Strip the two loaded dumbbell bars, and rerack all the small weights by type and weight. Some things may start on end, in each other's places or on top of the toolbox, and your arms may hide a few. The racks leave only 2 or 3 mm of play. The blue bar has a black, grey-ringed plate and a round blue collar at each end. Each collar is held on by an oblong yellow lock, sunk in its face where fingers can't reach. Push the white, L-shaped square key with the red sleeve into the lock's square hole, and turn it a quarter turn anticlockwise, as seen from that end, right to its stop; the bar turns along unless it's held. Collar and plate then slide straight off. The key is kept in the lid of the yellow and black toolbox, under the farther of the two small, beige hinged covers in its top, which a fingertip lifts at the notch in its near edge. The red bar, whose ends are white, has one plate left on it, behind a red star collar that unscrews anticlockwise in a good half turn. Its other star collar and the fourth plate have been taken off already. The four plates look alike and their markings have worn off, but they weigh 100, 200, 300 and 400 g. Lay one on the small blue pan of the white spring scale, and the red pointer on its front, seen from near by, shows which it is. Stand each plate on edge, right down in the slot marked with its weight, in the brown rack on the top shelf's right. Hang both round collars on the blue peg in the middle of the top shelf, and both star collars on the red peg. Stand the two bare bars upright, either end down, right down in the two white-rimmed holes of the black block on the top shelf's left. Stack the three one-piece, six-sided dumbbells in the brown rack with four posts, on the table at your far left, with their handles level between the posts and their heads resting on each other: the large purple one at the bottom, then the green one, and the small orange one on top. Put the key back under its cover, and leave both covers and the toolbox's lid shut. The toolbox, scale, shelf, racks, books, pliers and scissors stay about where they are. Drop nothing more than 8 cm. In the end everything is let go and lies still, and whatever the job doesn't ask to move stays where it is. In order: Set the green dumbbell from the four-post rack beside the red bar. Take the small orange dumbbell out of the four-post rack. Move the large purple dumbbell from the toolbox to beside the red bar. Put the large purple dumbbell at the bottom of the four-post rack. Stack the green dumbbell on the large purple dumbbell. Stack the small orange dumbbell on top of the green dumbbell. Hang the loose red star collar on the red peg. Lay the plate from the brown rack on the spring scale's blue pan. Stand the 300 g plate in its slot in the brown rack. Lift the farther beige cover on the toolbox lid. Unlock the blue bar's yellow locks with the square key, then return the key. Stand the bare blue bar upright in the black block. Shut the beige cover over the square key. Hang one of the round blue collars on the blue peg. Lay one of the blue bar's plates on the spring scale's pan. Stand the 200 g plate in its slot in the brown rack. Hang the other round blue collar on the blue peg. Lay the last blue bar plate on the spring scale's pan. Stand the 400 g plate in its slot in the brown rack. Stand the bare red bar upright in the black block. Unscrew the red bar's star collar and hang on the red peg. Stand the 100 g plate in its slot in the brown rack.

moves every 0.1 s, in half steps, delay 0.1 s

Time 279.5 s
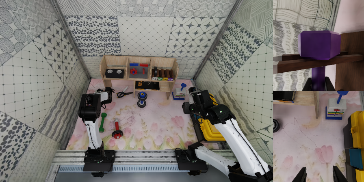C551 R586651347500579562600499501042 L406697381408537508538591515020

L503552501
L503546501
L503544501497500497490
L502546499
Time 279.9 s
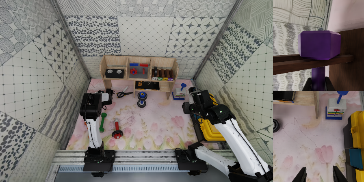C551 R586651347500579562600499501042 L406702382408538508538591514020

L502548499
L504548499494502494490
L505546496493502492490
L505544496493502492490
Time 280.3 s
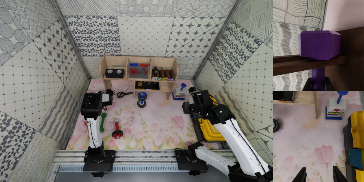C551 R586651347500579562600499501042 L406705382408538508539591514020

L506540498493502492490
L506538498493502492490
L505536496492502494490
L505536496492502494490
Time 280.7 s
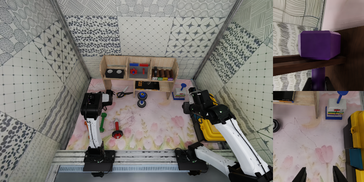C551 R586651347500579562600499501042 L406705382408539508540591514020

L505534496492502494490
L505534496492502494490
L505530496494502494490
L503522497496500495490
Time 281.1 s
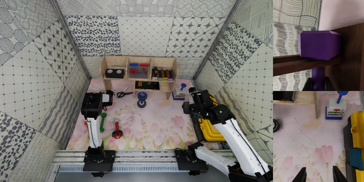C551 R586651347500579562600499501042 L406707382409540508540591513020

L503522497496500495490
L503520497496500495490
L504520499496500493490
L506520498498500492490
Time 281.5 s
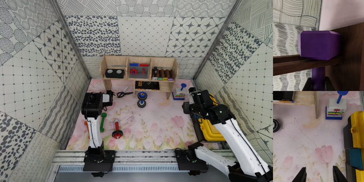C551 R586651347500579562600499501042 L406707382408538508539591512020

L506518498498500492490
L506518498498500492490
L506518498498500492490
L504518494498500492514
L505518488495498491511
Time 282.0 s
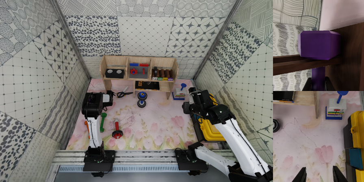C551 R586651347500579562600499501042 L406707382408537508538592512020

L522508489497498490510
L537488490498498494500
L560476483494498494500
L582466480493500492500
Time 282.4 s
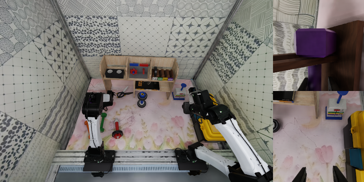C551 R586651347500579562600499501042 L408708381409541507541590512031

L596446454487510479500
L592424426482516472500
L577408401478516459500
L574398398478516446500
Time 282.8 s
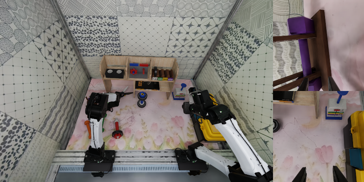C551 R586651347500579562600499501042 L425705376416553510553585501031

L561428402475510430500
L551460399465506419500
L546484403467504410531
L545488405471502404531
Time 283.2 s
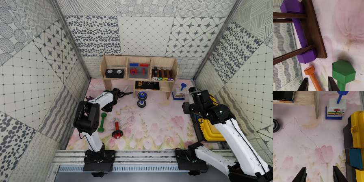C551 R586651347500579562600499501042 L434695364441580508580560493038

L535484415485498408516
L531476427499494414500
L518490433505490431500
L512506439507490445500
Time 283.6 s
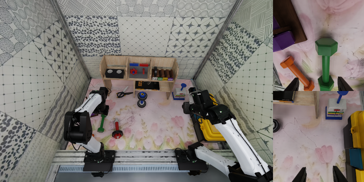C551 R586651347500579562600499501042 L436695353481598500598519497061

L510530459503496465500
L508546480500500481500
L508528499504504492500
L502512506506504498500
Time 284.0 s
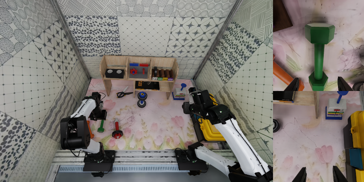C551 R586651347500579562600499501042 L438702345500600497600500501061

L498496507507502502500
L495490504507502502500
L496490499
L495490497
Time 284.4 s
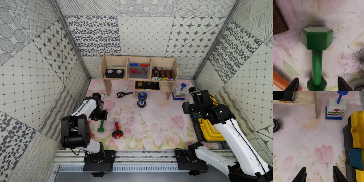C551 R586651347500579562600499501042 L438703346501600498600499501061

L494490496
L495490497
L495492497
L497496497
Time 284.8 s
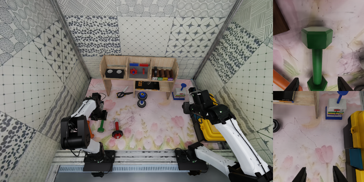C551 R586651347500579562600499501042 L438702346500600500600500500061

L497498497
L499500496
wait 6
L499510503
L498518507503500503500
L497534503
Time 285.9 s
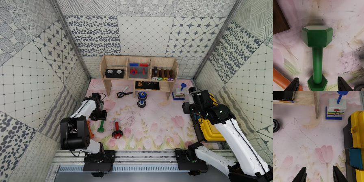C551 R586651347500579562600499501042 L438702345500600500600500500061

L497540503
L497538505503500501500
L497532511
L496530514
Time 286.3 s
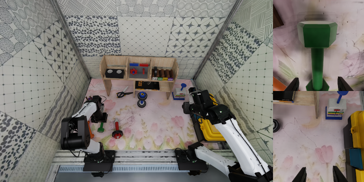C551 R586651347500579562600499501042 L438707344500600499600500500061

L497532509
L499530509
L499526509
L499524509
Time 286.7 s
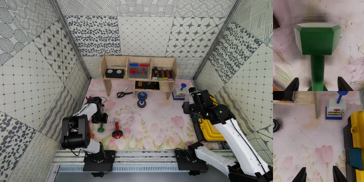C551 R586651347500579562600499501042 L438711344500600500600500500061

L499526509
L499522509
L499518509
L499512509
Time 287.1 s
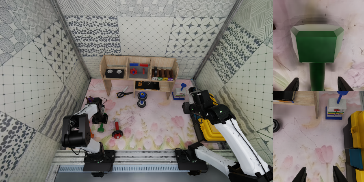C551 R586651347500579562600499501042 L438713344500600501600500500061

L498510507498500501460
L499510504497500499460
L499510504497500499460
L500506506500500500478
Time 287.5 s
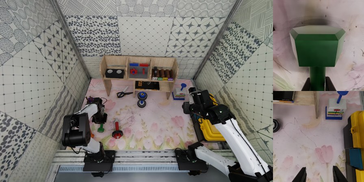C551 R586651347500579562600499501042 L437714344499600500600501500020

L500504506500500500481
L500504506500500500481
L501504504500500500481
L501504504
L501504504
L501504504
L503480501
L503456497
L502418493497500499490
L502386487497500497490
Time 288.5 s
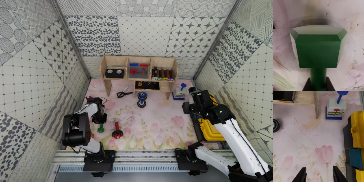C551 R586651347500579562600499501042 L437712343499600498600501500020

L490354501504494499490
L479342507506488498490
L468346512504484499490
L463352516501482497490
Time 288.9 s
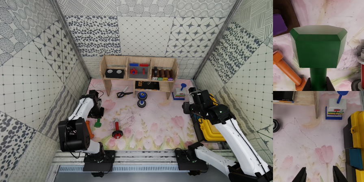C551 R586651347500579562600499501042 L434692348499600502600501504020

L463354521504484499490
L462356525506484498490
L455378536506484498490
L448400546506484498490
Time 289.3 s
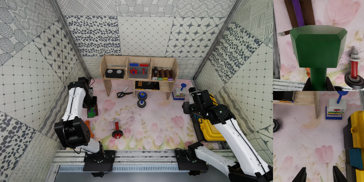C551 R586651347500579562600499501042 L426669356497599509599502514020

L437464558496482495490
L428512570491482492490
L430552575486484490490
L434564582487486492490
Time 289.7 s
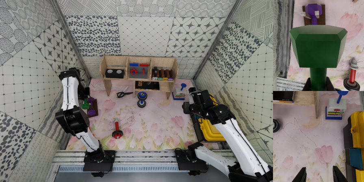C551 R586651347500579562600499501042 L411667370497600505596501526020

L467552566492494494490
L496536547496498495490
L513506521
L513484513506500500490
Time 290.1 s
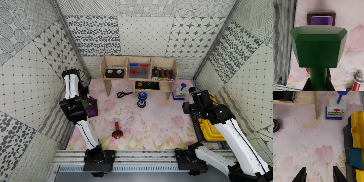C551 R586651347500579562600499501042 L406678378500600498596501528020

L511476509508500499490
L511476509508500499490
L511476507508498499490
L511476507508498499490
L509476508506500500490
L506478504506500500490
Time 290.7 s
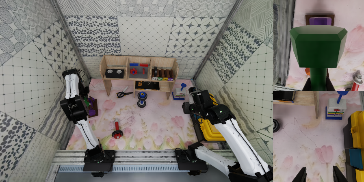C551 R586651347500579562600499501042 L406678379501600499596500529020

L504484501
L502492493
L502494493
L502494493
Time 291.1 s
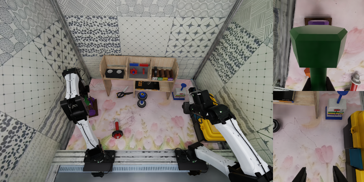C551 R586651347500579562600499501042 L407676380501600501596499529020

L501494496
L501496496
hold
L499504498
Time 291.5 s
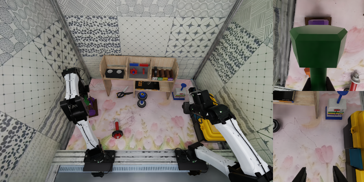C551 R586651347500579562600499501042 L407675379501600501596499529020

L499504498
hold
hold
hold
